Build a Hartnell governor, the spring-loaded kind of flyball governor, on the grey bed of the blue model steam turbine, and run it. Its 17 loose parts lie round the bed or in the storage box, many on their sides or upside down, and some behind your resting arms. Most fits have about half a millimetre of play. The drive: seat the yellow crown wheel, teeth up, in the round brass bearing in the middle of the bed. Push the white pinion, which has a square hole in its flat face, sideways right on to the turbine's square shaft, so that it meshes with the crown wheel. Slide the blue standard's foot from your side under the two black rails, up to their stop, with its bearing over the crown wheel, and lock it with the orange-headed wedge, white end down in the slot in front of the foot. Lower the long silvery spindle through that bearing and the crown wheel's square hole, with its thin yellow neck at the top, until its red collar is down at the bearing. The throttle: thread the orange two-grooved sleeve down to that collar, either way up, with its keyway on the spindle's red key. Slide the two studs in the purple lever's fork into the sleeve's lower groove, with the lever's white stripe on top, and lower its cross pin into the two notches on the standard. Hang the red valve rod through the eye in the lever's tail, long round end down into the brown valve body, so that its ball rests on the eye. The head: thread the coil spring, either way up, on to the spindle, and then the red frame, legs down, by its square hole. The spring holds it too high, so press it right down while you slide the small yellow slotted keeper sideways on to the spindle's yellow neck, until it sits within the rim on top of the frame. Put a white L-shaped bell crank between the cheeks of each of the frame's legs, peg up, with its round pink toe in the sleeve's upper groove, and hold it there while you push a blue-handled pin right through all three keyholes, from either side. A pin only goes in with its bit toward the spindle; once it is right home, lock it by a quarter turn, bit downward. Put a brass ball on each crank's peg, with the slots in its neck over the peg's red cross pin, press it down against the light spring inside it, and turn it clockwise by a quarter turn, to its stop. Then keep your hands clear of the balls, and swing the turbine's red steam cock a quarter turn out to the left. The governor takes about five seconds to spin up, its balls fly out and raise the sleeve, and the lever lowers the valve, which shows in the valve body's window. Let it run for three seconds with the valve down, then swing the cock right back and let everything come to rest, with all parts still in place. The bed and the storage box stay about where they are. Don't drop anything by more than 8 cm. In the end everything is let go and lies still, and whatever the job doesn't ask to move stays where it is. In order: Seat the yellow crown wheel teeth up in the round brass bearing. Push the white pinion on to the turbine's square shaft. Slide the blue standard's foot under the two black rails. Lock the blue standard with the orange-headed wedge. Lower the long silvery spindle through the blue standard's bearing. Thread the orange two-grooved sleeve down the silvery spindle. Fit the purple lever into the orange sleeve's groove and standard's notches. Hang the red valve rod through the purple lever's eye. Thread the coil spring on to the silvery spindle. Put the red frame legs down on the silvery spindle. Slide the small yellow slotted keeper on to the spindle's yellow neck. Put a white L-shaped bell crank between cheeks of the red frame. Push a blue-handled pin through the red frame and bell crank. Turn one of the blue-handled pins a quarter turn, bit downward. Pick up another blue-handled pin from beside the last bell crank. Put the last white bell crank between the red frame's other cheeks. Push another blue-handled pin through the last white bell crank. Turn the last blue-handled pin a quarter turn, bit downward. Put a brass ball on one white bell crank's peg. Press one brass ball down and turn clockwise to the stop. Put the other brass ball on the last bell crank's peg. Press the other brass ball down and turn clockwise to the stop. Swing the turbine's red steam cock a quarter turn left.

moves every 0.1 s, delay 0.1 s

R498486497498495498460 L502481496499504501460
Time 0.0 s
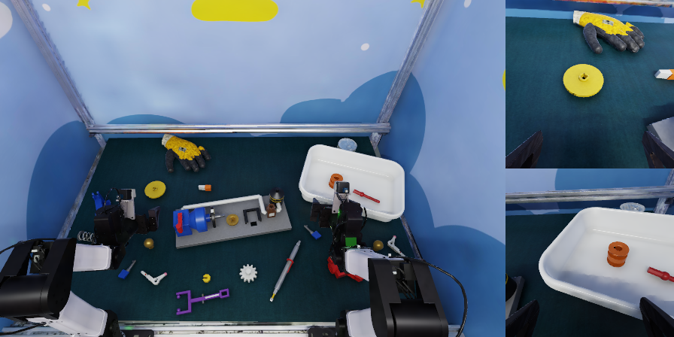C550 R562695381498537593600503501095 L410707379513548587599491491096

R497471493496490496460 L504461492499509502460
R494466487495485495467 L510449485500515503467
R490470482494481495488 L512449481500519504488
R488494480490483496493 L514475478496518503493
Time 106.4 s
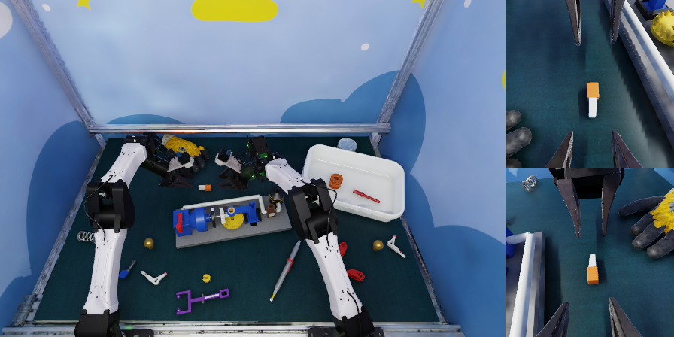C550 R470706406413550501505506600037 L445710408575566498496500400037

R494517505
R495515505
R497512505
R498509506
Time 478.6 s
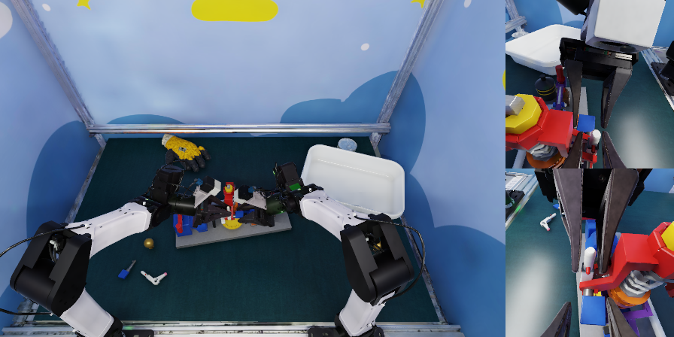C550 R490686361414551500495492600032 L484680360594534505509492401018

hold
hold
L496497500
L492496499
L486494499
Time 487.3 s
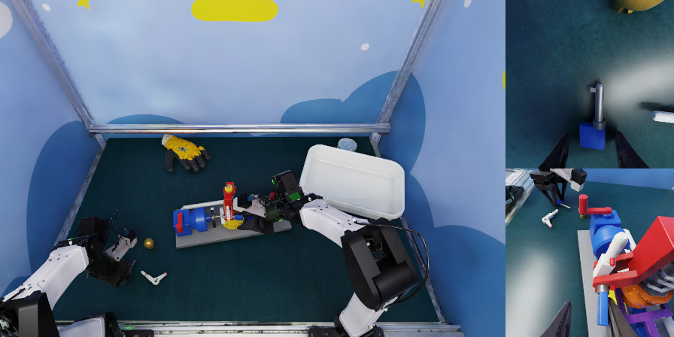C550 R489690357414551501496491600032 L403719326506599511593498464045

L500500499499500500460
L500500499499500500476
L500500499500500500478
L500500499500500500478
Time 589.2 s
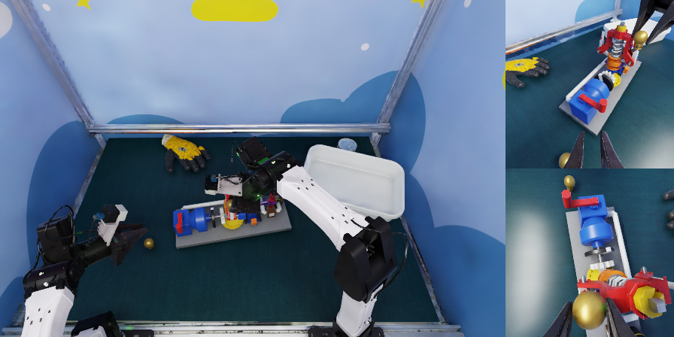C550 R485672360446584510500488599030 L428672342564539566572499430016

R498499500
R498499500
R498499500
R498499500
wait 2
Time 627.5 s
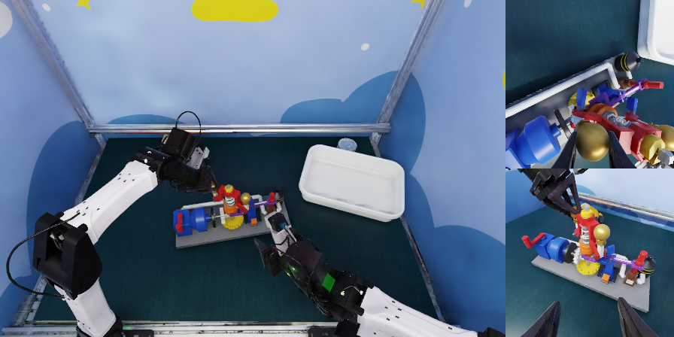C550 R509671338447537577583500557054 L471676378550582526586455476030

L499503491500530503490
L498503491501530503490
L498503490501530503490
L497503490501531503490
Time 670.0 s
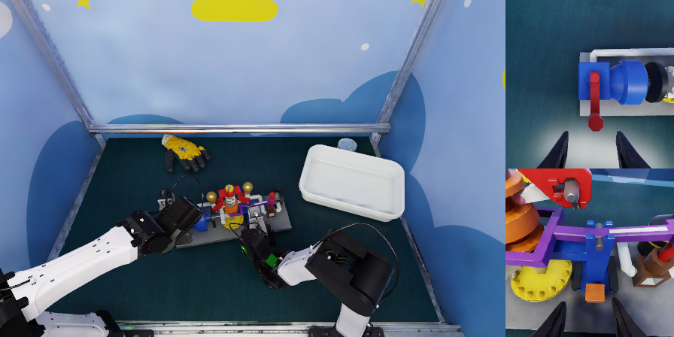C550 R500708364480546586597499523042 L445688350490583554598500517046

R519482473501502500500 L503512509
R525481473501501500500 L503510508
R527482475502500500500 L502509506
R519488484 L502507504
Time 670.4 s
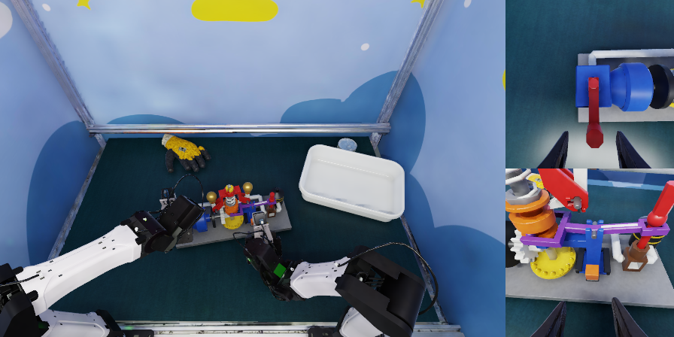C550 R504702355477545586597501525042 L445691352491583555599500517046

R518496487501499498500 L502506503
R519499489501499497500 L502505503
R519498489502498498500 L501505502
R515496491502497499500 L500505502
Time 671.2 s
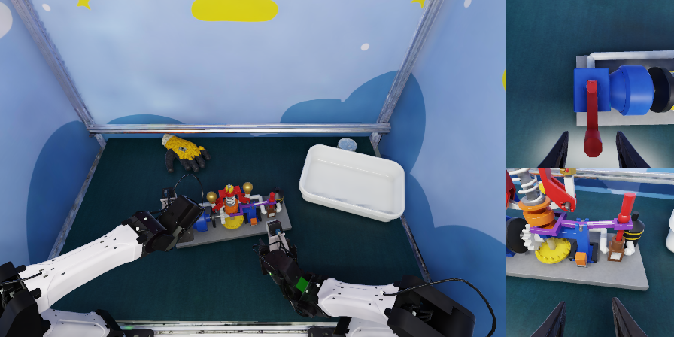C550 R512698348472542586595501531042 L445692353491583555599499516046

R510499495501498499500 L501505501
R508500497 L501505501
R506500499 L500504501
R505502500 L500502500
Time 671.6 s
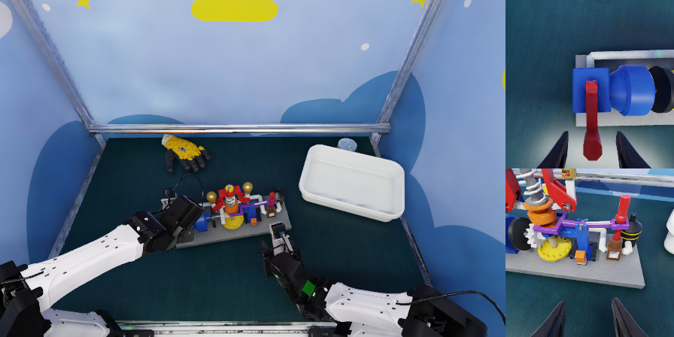C550 R514697346469540586594501533042 L446693353492583555599499516046

R504502500 L500501500
R504501501
R504501501
R503500501
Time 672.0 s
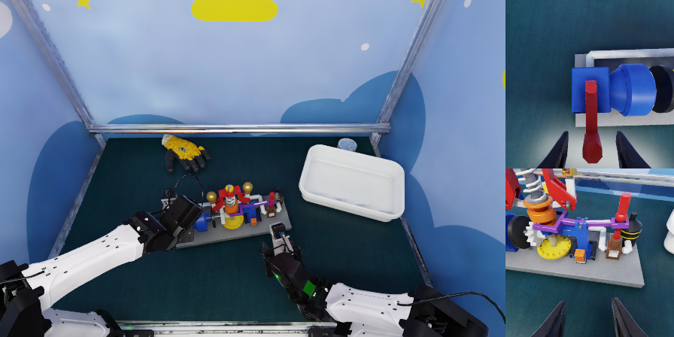C550 R514697346469541586594501533042 L446693353492584554599499516046

R502500500
hold
hold
hold
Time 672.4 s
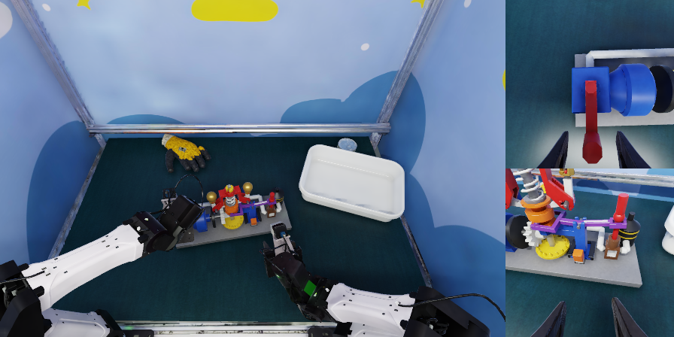C550 R515697346470541586594500533042 L446693353492584554599499516046

hold
L500499500500500500460
L500499500500500500460
L500500500500500500474
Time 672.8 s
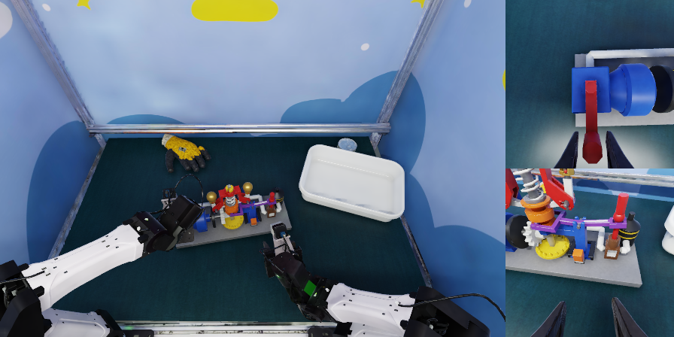C550 R515697346470541586594500533042 L446693353492584554599499516021

L500499500500500500485
L500500500500500500485
L500499500500500500485
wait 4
L497500500501507500490
L494499500501515500490
L492500500501522500490
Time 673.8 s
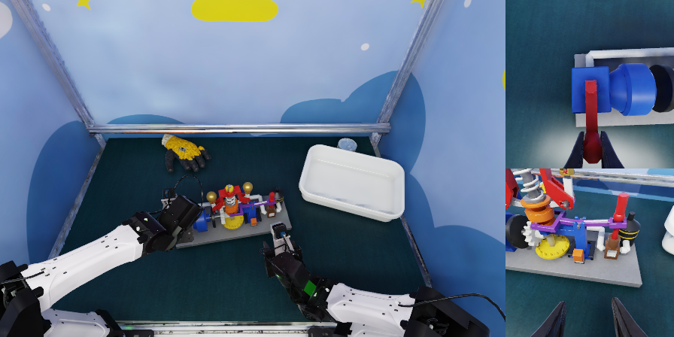C550 R515697346470541586594500533042 L445693353494584555599499513016

L491499500501525501490
L491499501501525501490
L491500502501525501490
L491500502501526501490
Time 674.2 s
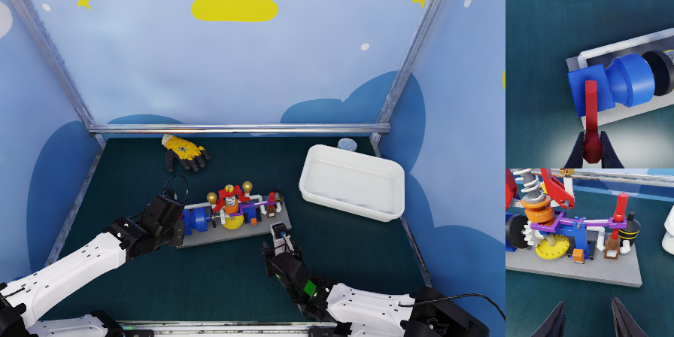C550 R515697346470541586594500533042 L442693353507583555599499489016

L491500503501526500490
L492500504501526500490
L492500504501526500490
L493500505501526500490
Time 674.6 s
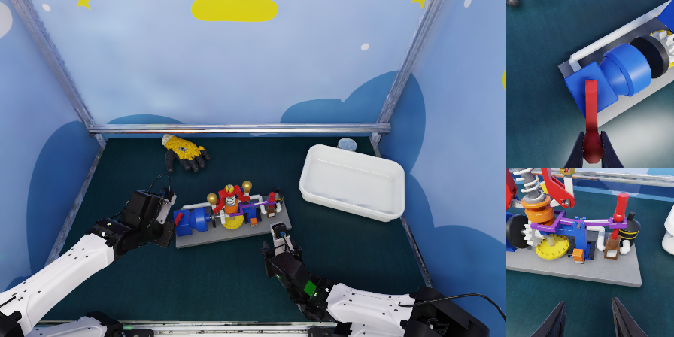C550 R515697346470541586594500533042 L439693354521584550593499463016

L493500505501526500490
L493500506501526500490
L494500506500527501490
L494500507500527501490
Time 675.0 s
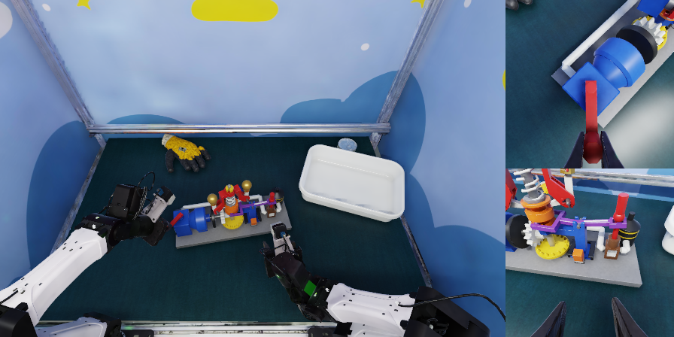C550 R515697346470541586594500533042 L437693355534583544580498440016

L495500507500527500490
L495500507501527500490
L496500507501526500490
L497500508501526500490
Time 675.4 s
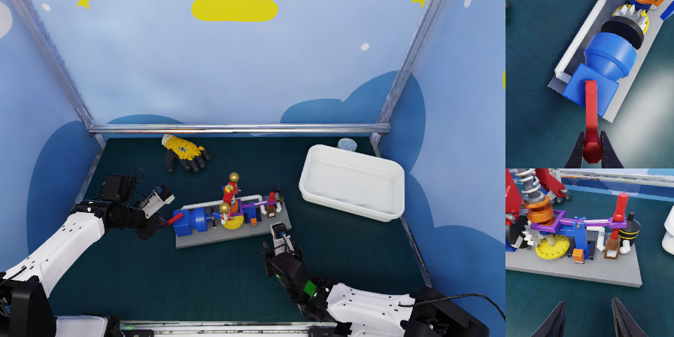C550 R515697346470541586594500533042 L435693357544583533562498421016

L497500508500527500490
L498500506500519500490
L499500506501518499490
L500500506501519499490
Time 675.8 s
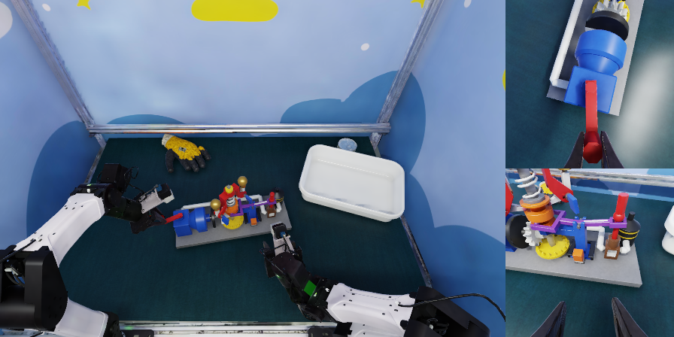C550 R515697346470541586594500533042 L433693360550584521542498409016

L500500505500517499490
L500500506500519499490
L500500506500520499490
L501500505500517498490
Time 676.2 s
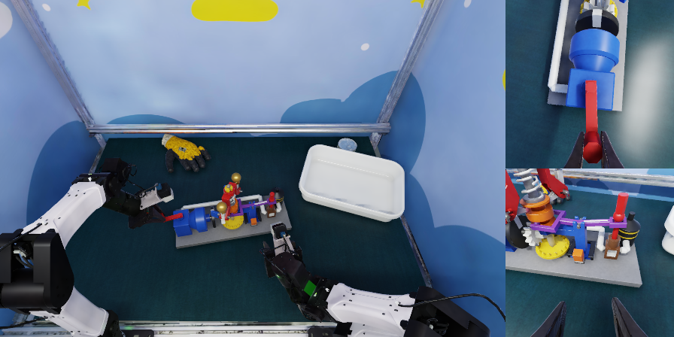C550 R515697346470541586594500533043 L433693362553584512526498403016

L502499503500511498490
L502499501500505498490
L502499500500503498490
L502499501501503498490
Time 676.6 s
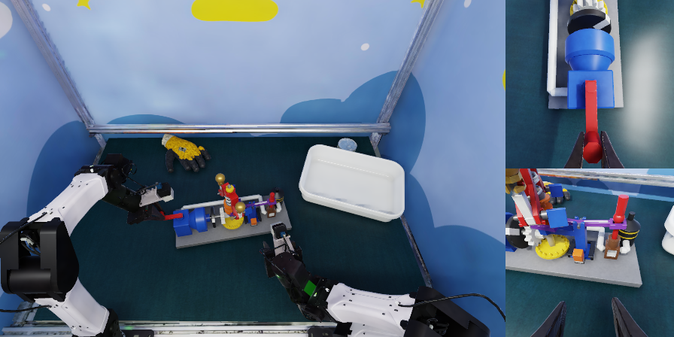C550 R515697346470541586594500533043 L432693363554584507517498401016

L502499501501503498490
L502499501501503498490
L502499501501503498490
L502499501
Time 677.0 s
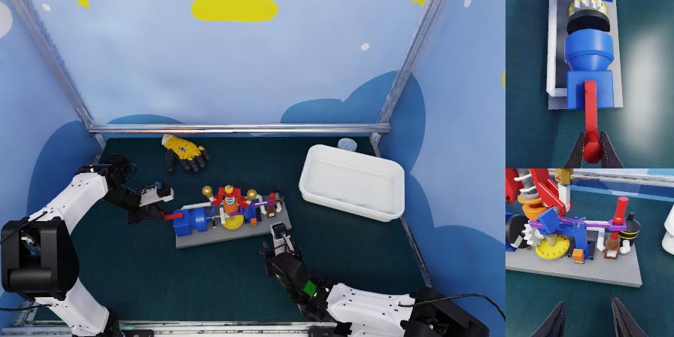C550 R515697346470541586594500533043 L432693363555583506516497401016

L502499501
L502499502
L502500501
L502500501
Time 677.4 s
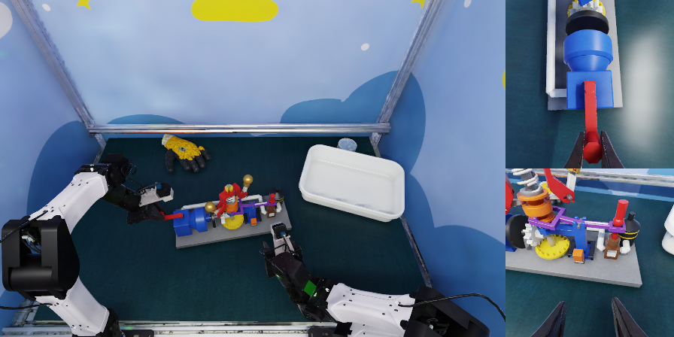C550 R515697346470541586594500533043 L432693363555583506515497401016

hold
hold
hold
hold
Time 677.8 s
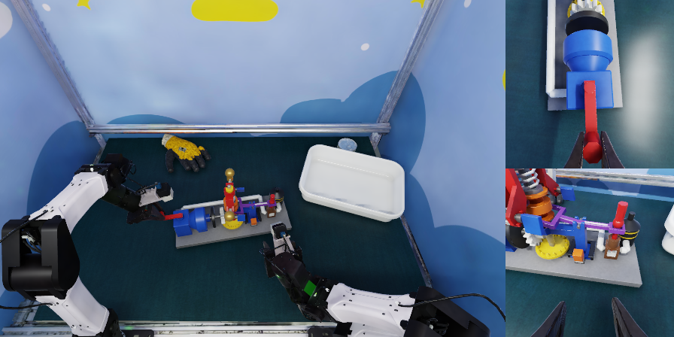C550 R515697346470541586594500533043 L432693363555583506515497401016

hold
hold
hold
hold
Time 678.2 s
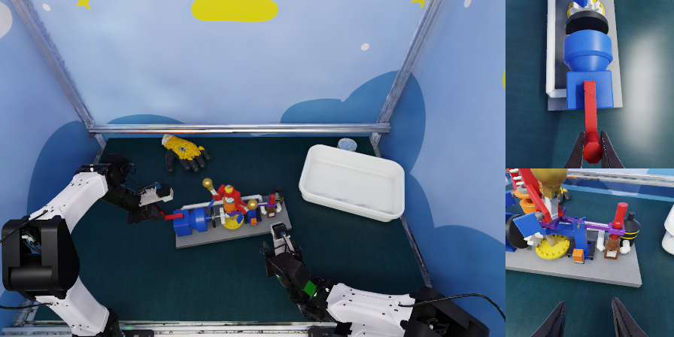C550 R515697346470541586594500533043 L432693363555583506515497401016

hold
hold
hold
hold
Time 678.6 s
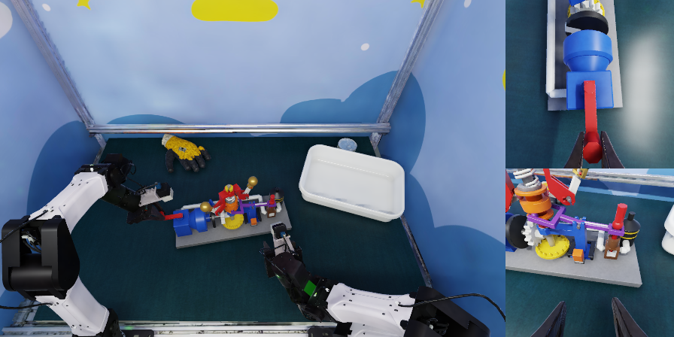C550 R515697346470541586594500533043 L432693363556583506514497401016

hold
hold
hold
hold
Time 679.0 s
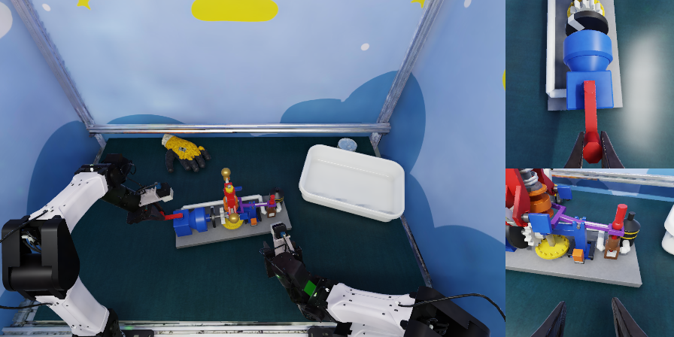C550 R515697346470541586594500533043 L432693363556583506514497401016

hold
hold
hold
hold
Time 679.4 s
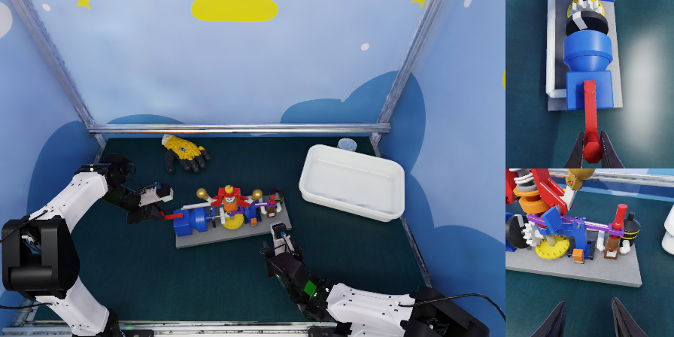C550 R515697346470541586594500533043 L432693363556583506514497401016

hold
hold
hold
hold
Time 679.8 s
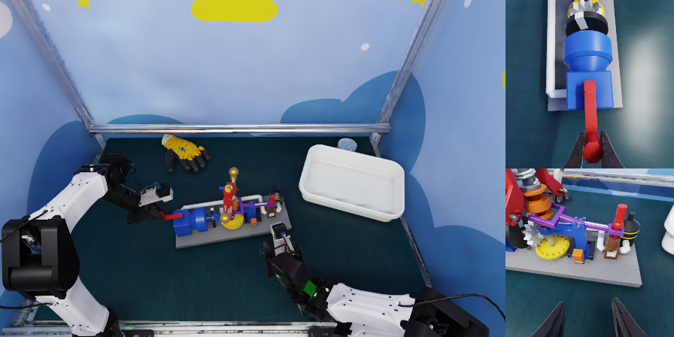C550 R515697346470541586594500533043 L432693363556583506514497401016

hold
hold
hold
hold
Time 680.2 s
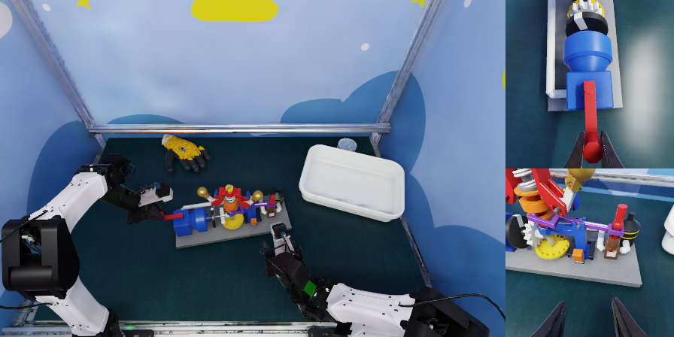C550 R515697346470541586594500533043 L432693363556583506514497401016

hold
hold
hold
hold
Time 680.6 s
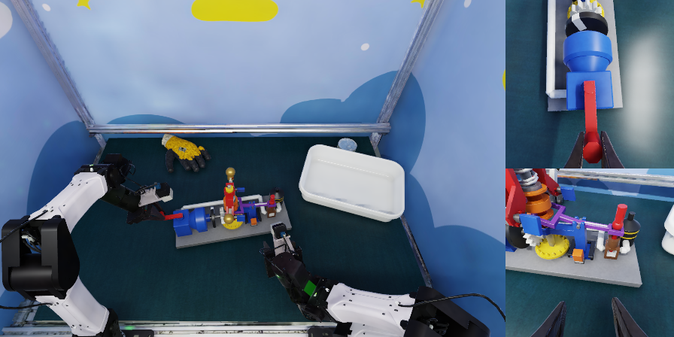C550 R515697346470541586594500533043 L432693363556583506514497401016

hold
hold
hold
hold
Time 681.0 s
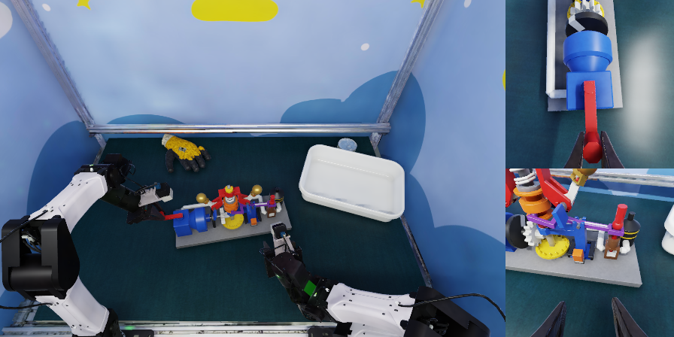C550 R515697346470541586594500533043 L432693363556583506514497401016

hold
hold
hold
hold
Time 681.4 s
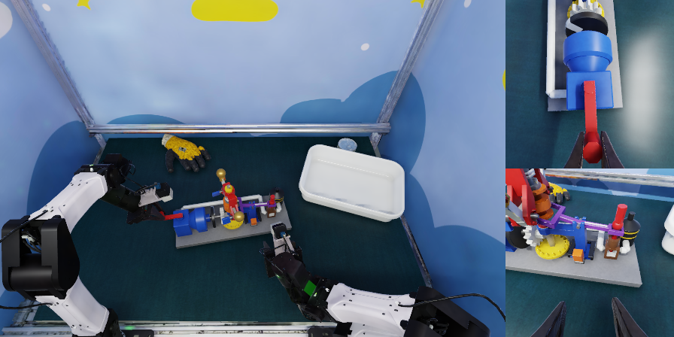C550 R515697346470541586594500533043 L432693363556583506514497401016

hold
hold
hold
hold
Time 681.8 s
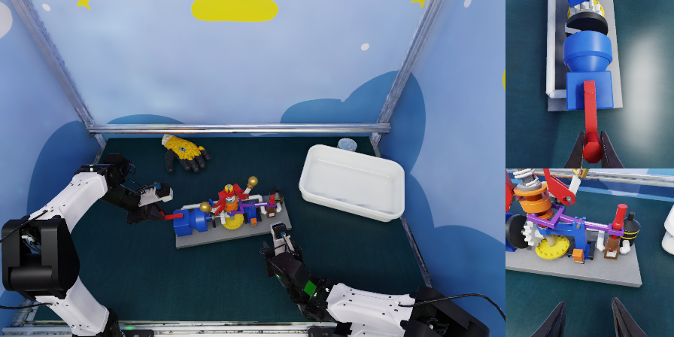C550 R515697346470541586594500533043 L432693363556583506514497401016

hold
hold
hold
hold
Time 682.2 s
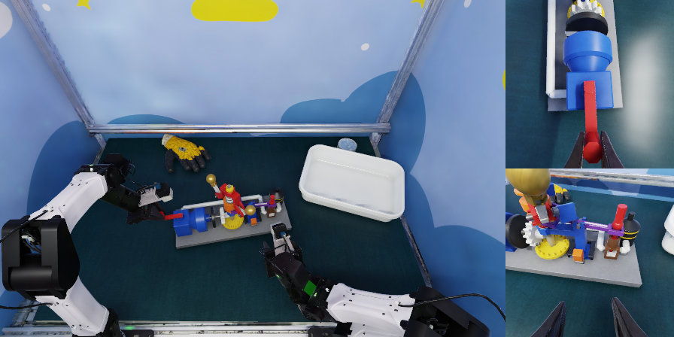C550 R515697346470541586594500533043 L432693363556583506514497401016

hold
hold
hold
hold
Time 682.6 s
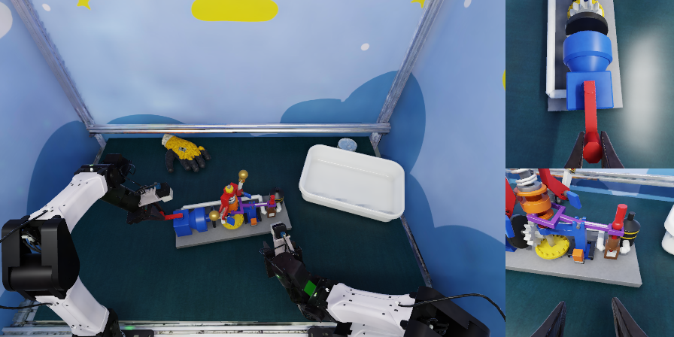C550 R515697346470541586594500533043 L432693363556583506514497401016

hold
hold
hold
hold
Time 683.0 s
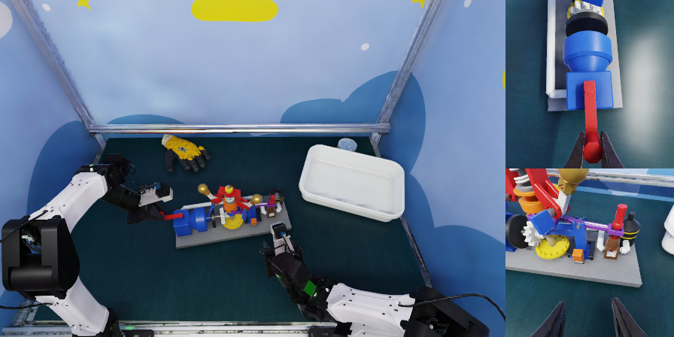C550 R515697346470541586594500533043 L432693363556582506514497401016

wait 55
L501500497500492501490
L502500494500484501490
L503500492500477501490
L503500492499475501490
L504500492498474502490
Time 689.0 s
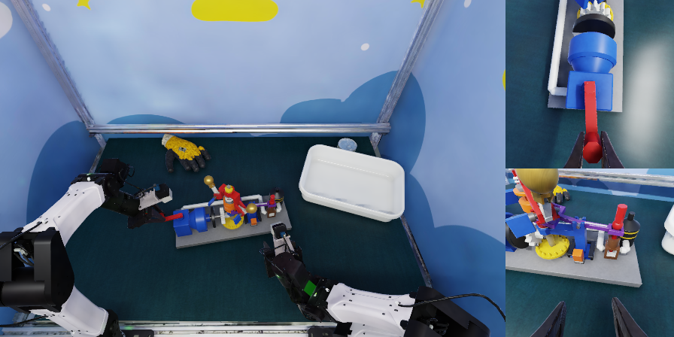C550 R515697346470541586594500533043 L433693361556582515528499404016

L504500491498473502490
L505500492497472502490
L505499492497471502490
L506499492497471501490
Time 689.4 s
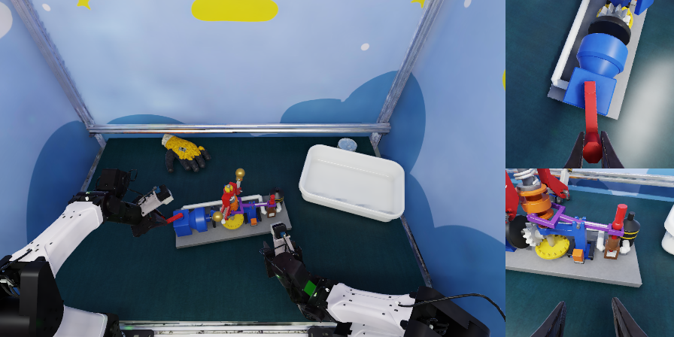C550 R515697346470541586594500533043 L434693359550582529551500414016

L507500492497470500490
L508500493497470500490
L508499494498470500490
L508499494498470499490
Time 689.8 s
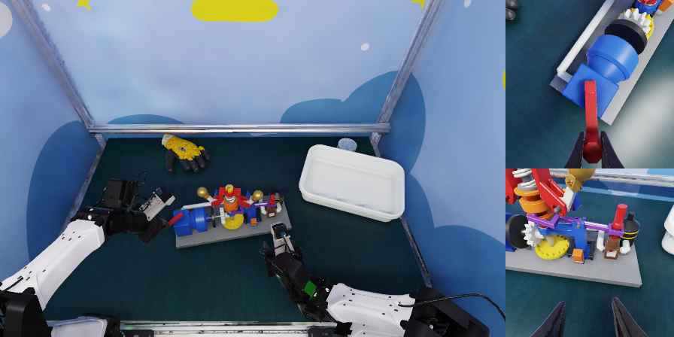C550 R515697346470541586594500533043 L436693356539583540571500430016

L509499495498470498490
L509499496499470498490
L509499496499470498490
L510499497499470497490
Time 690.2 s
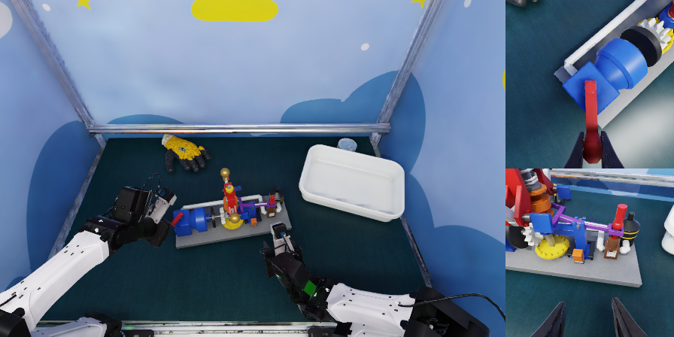C550 R515697346470541586594500533043 L438693354526583548587501451016

L510499497500470497490
L510499498500470497490
L510499499500470498490
L507499500499477498490
